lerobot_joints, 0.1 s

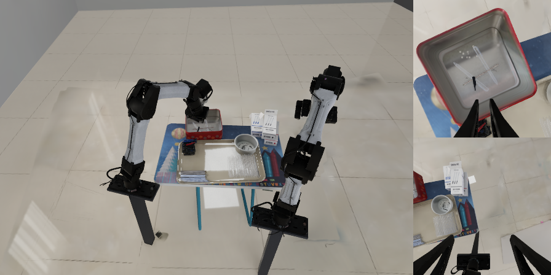R joints -13 76 97 -83 -5 -12, 275 -356 311, 49 -2 -87, 1 -100 2, 95. L joints -26 111 87 -47 -4 -21, 406 126 96, 34 -7 -94, -9 -99 5, 19. Camera -599 -182 953, 71 19 -68, 26 -96 0
{"right_j1.pos": -12.7, "right_j2.pos": 75.7, "right_j3.pos": 97.3, "right_j4.pos": -83.0, "right_j5.pos": -5.1, "right_j6.pos": -12.0, "right_grip.pos": 100, "left_j1.pos": -26.2, "left_j2.pos": 111.1, "left_j3.pos": 87.3, "left_j4.pos": -46.5, "left_j5.pos": -4.3, "left_j6.pos": -20.8, "left_grip.pos": 21}

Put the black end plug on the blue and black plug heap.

{"right_j1.pos": -12.7, "right_j2.pos": 75.7, "right_j3.pos": 97.3, "right_j4.pos": -83.0, "right_j5.pos": -5.1, "right_j6.pos": -12.0, "right_grip.pos": 100, "left_j1.pos": -24.6, "left_j2.pos": 115.3, "left_j3.pos": 89.1, "left_j4.pos": -45.2, "left_j5.pos": -7.5, "left_j6.pos": -27.0, "left_grip.pos": 21}
